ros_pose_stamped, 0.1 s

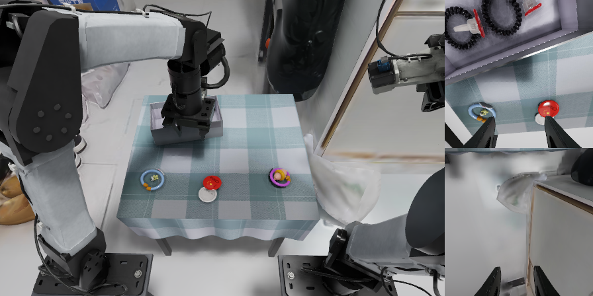R 228 -351 269, 29 -15 -94, 95 -3 30, 36. L 289 60 94, -2 2 -100, -16 -99 -2, 54. Camera -107 -19 571, 60 1 -80, 1 -100 0
right_pose: {position: {x: 0.2280, y: -0.3508, z: 0.2686}, orientation: {x: 0.716, y: 0.678, z: 0.055, w: 0.157}}
right_gripper: {position: 0.0364}
left_pose: {position: {x: 0.2887, y: 0.0602, z: 0.0943}, orientation: {x: -0.997, y: 0.082, z: 0.013, w: 0.009}}
left_gripper: {position: 0.0541}

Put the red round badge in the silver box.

right_pose: {position: {x: 0.2282, y: -0.3508, z: 0.2689}, orientation: {x: 0.716, y: 0.678, z: 0.055, w: 0.157}}
right_gripper: {position: 0.0360}
left_pose: {position: {x: 0.2527, y: 0.0364, z: 0.1031}, orientation: {x: -0.997, y: 0.078, z: 0.003, w: 0.001}}
left_gripper: {position: 0.0574}
